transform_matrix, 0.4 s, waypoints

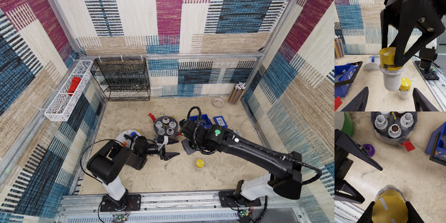R 214 -43 214, 40 22 -89, 49 -87 0, 42. L 219 10 169, 0 -100 5, -100 0 0, 65. Camera -113 60 882, 63 -1 -78, -3 -100 -1
right matrix: 0.777 0.486 0.400 0.214 0.433 -0.874 0.222 -0.043 0.458 0.001 -0.889 0.214; gripper: 0.042
left matrix: -0.001 -1.000 -0.002 0.219 0.048 0.002 -0.999 0.010 0.999 -0.001 0.048 0.169; gripper: 0.065

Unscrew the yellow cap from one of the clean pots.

right matrix: 0.768 0.486 0.416 0.216 0.425 -0.874 0.237 -0.044 0.479 -0.005 -0.878 0.223; gripper: 0.027
left matrix: 0.000 -1.000 -0.003 0.218 0.049 0.003 -0.999 0.010 0.999 0.000 0.049 0.169; gripper: 0.066
